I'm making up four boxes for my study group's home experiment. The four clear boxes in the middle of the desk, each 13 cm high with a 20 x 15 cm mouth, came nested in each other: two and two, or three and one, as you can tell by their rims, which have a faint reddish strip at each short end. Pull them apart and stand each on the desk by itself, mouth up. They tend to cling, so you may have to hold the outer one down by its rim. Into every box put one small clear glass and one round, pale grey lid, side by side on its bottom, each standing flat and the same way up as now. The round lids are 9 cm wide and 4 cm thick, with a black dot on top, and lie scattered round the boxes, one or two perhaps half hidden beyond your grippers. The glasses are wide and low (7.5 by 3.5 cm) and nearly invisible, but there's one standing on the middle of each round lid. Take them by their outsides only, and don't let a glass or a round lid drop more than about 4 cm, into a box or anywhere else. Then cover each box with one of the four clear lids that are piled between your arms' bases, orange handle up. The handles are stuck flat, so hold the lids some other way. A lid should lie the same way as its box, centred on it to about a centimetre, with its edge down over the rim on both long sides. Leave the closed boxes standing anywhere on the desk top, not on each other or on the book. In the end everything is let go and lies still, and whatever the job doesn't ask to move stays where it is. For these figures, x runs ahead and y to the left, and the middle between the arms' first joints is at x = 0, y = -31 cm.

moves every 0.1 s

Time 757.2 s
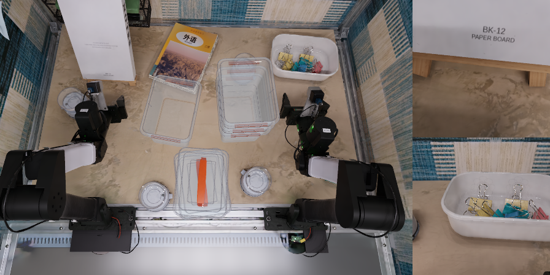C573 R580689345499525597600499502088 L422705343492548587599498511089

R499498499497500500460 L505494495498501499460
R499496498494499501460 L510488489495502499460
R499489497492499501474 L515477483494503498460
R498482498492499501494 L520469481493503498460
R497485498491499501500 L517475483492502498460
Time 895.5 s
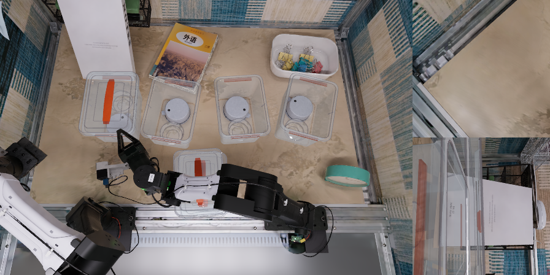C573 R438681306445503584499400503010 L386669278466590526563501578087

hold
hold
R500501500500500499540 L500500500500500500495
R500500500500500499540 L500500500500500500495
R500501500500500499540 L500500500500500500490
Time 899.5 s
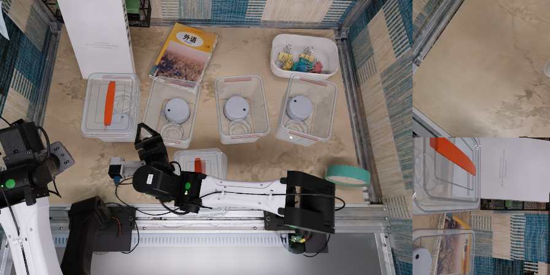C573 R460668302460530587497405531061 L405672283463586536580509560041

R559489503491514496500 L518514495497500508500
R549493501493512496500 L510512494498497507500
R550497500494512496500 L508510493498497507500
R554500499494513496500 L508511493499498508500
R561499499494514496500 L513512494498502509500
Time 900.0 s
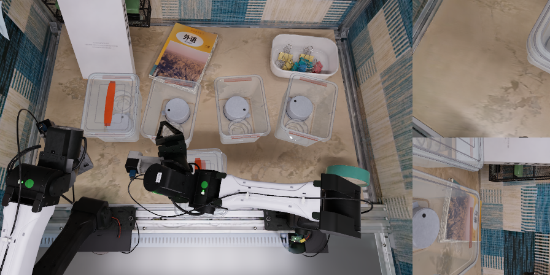C573 R475666302471539587500409541061 L415674284463584540585513551041

R552495499496512497500 L508512494498500508500
R553494499497512498500 L507511493498499509500
R555497498497512497500 L508511493499500509500
R561499497496513496500 L514512493499504510500
R552497498497512497500 L507511493499501509500
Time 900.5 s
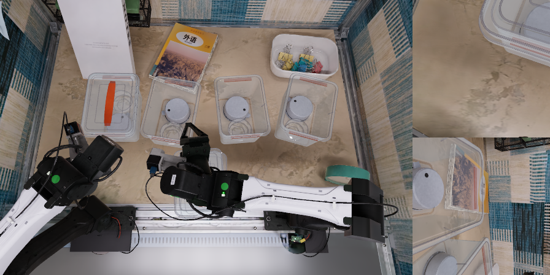C573 R490664301481545587506412547061 L425678283464582544590518540041

R553496499497512497500 L507510493500502510500
R556497499496513496500 L509510493501504511500
R563497498496513496500 L515512492501508513500
R554496498497511496500 L507510494501505512500
R555496499497511496500 L505509493502504512500
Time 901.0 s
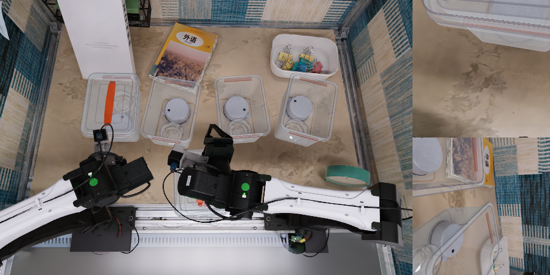C573 R505663299490550586513415551061 L435682281463580548593526528041

R556496499496512495500 L506507493503506511500
R562496499495512494500 L511508491503510513500
R553496498496510495500 L504506494503506512500
R553496497495510495500 L502506494503506512500
R554497496494510495500 L502506493503508513500
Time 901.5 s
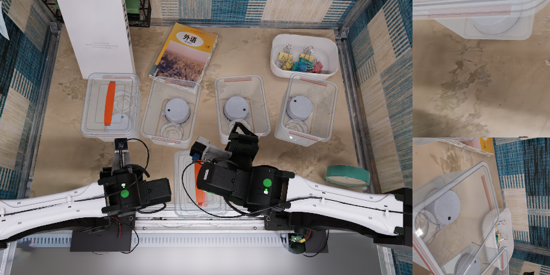C573 R521661300502555584520418553061 L444685278464576554593532517041

R559497496492510495500 L507506491504512513500
R550495496494508496500 L501505494504509512500
R551495495494508495500 L500504494504508512500
R551496495493508495500 L501503493505509512500
R557496495492510495500 L505504490505512514500
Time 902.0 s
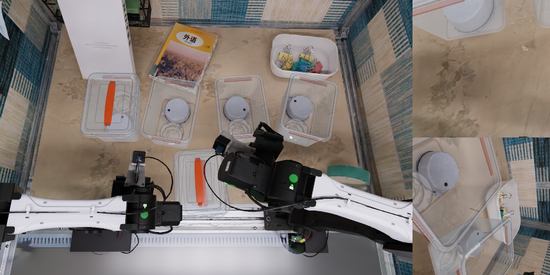C573 R536660300512561578526422557061 L451688272467572561592539503041

R548495495493508496500 L500503494505509512500
R547495492493507496500 L499502494505509512500
R548495492493507496500 L501501493506510512500
R554493492492508496500 L504502490506513513500
R545493492494505496500 L500500494506510511500
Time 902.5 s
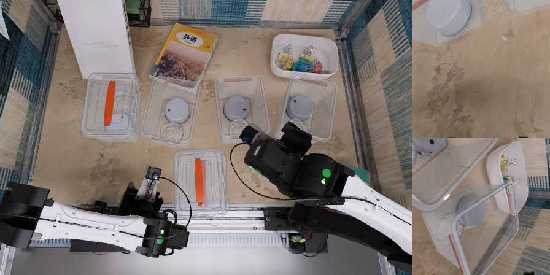C573 R553659300522567571536427558061 L456691267471567568587548490041

R543493491493504495500 L501499494506509510500
R544495490492503495500 L503499492506510511500
R552495490491505495500 L506500489507513512500
R540495489493502496500 L503498493506510510500
R537495488493500496500 L502498493506510510500
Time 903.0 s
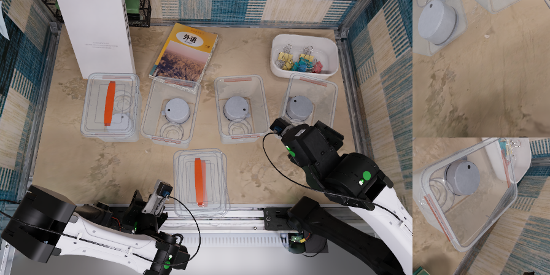C573 R570657299529571564544431557061 L459693261476562574581556480041

R537495488492500496500 L504498491506511510500
R543496489492503496500 L506499488507514512500
R542493489493501498500 L508500486507515513500
R539493489494499499500 L509500486508516513500
R531493491495497499500 L508499489507515512500
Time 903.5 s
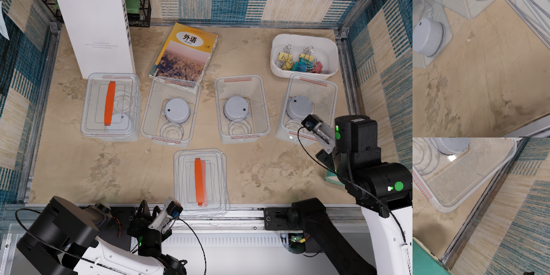C573 R590656296540576552553435555061 L464696253485557581570564469041

R527492491495495499500 L508499491507515513500
R527492492495494499500 L509498492508515513500
R531492491496496499500 L511499492509516514500
R532493492495496499500 L512498492509516514500
R530494494495496499500 L512498494509516514500
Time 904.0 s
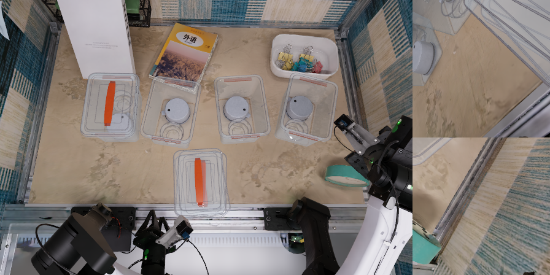C573 R607654291545579542559438552061 L469699246494552585558571460041

R530493494495496500500 L512497495509516514500
R521494496496495500500 L509496498508513512500
R522493494496497500500 L512495498510514513500
R524493492496499499500 L516495498511516514500
R525492490497501499500 L517495498512516515500
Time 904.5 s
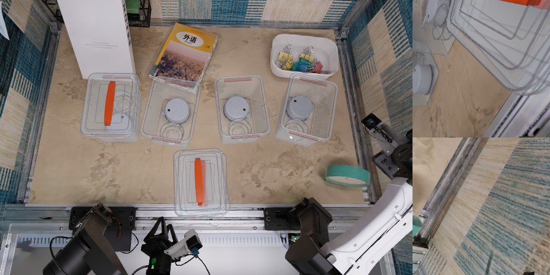C573 R622653289547582534563442552061 L475700242504548588545578456041

R514494493 L522493499513518517500
R501496497499496500500 L528492499515520519500
R492496499500495500500 L521491502514516516500
R491495497500496500500 L521491505515515517500
R491495497500497500500 L519490508515513516500
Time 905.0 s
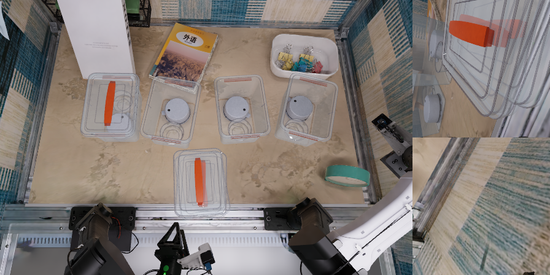C573 R626653288547582532564444552061 L485701238515542590528585456041

R492495496 L520490508515513516500
R492497496 L516490510514511515500
R493499496 L511493512513509514500
R495501497 L508496512512507513500
R498502498 L506499511511506512500
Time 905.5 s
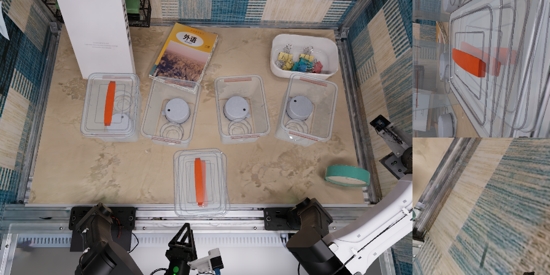C573 R624652287546582533562443554061 L491701239520536591517590461041

L505500511510505511500
L505500510509505509500
L505501510508504508500
L505501509507504508500
L503500508507503507500
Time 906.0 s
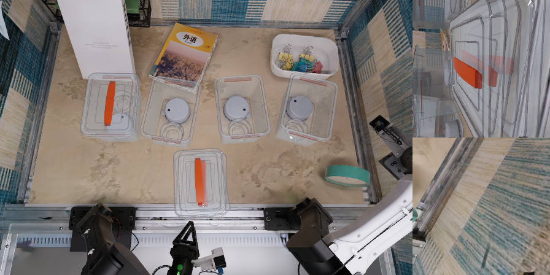C573 R624652287546583533563444554061 L493703240522533592512592464041

L501499507506503506500
L500498507506502506500
L499497507506502506500
L498497507506501506500
L498497507506501506500
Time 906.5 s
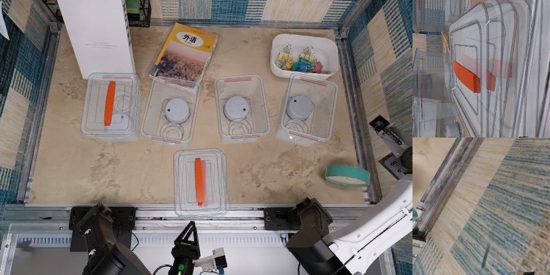C573 R624652287546583533563444554061 L494703240523532592511593465041

L497497506505501506500
L497496505504501505500
L497496503503501503500
L497497503502500502500
L498499502
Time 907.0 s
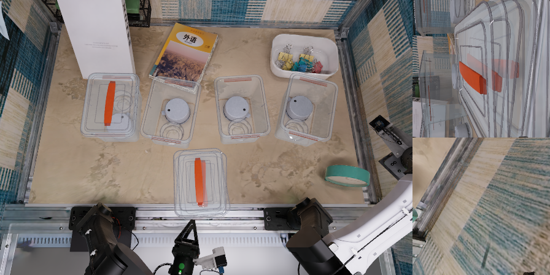C573 R624652287546583533563444554061 L494702242523530593507595468041

L498500502
L498501501
hold
hold
hold
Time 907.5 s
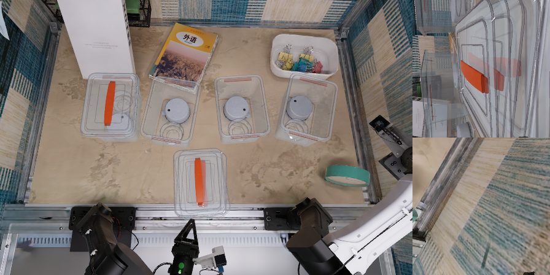C573 R624652287546583533563444554061 L494702242522529593506595469041

hold
L502490502497499501460
L505480504494498503460
L508477518491496504482
L510475529488495502500
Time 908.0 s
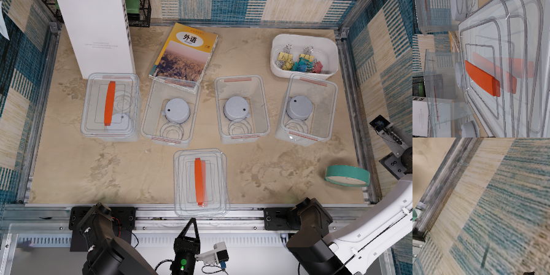C573 R624652287546582533563444554061 L495698246518532593503594467000

L510481531488496501500
L510490533489498501500
L511498533490500502500
L513500532491500501500
L515498535490500499500
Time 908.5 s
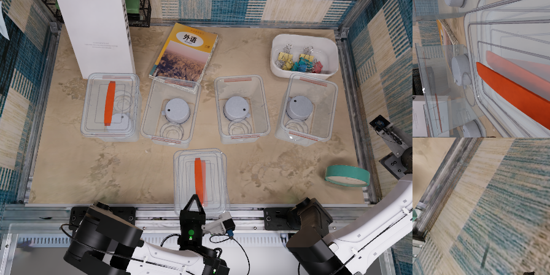C573 R624652287546582533563444554061 L496695262508543590501590457000

L516497536490500498500
L516496535491501498500
L518497535491501497500
L520498535490501497500
L522498537490501497500
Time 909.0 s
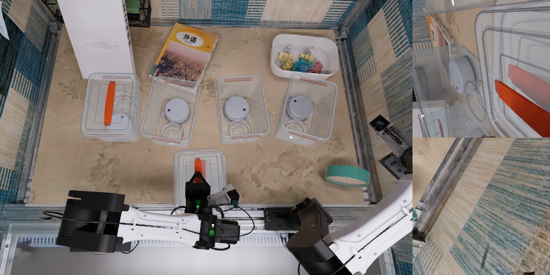C573 R624652287546582533563444554061 L497695279499551586499586449000

L521497525492502495500
L521496526492503494500
L520495529492502492500
L519494537492501491500
L518492531494501490500
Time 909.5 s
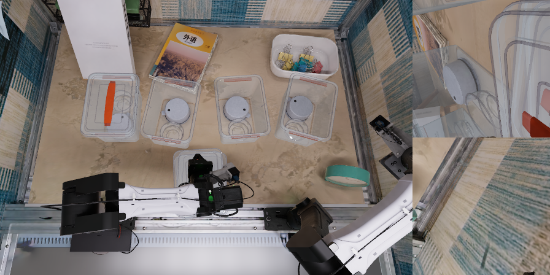C573 R624652287546582533563444554061 L496698293492558581498581442000

L518496529495502490500
L518501529496503489500
L516503530497503489500
L514509525498502490500
L516512515499503490500
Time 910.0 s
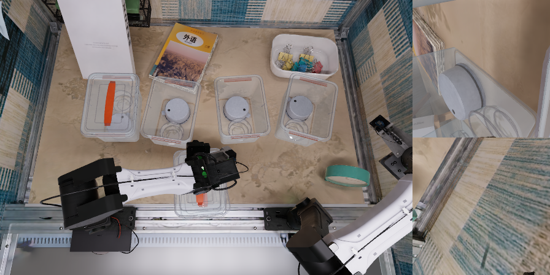C573 R624652287546582533563444554061 L495702304491562578500578438000

L519514508500504490500
L518517505500503491500
L518510501501503492500
L518503499501502491500
L518497495501502491500
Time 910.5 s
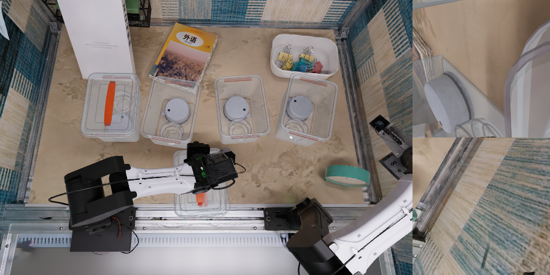C573 R624652287546583533563444554061 L495707305492563577499578437000

L517496492501501491500
L517496490501501492500
L516496489501501492500
L514496493501501493500
L513497495500501493500
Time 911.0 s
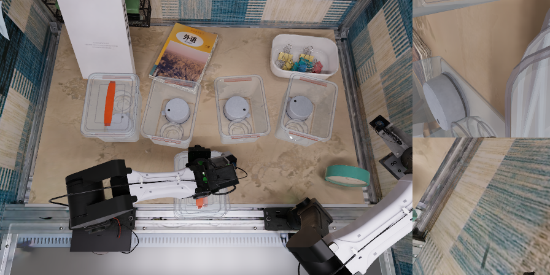C573 R624652287546583533563444554061 L496707302494563578500578437000

L512489496500501494500
L511482496500501494500
L511469486501501494500
L513456477502501492500
L514454467504503489500
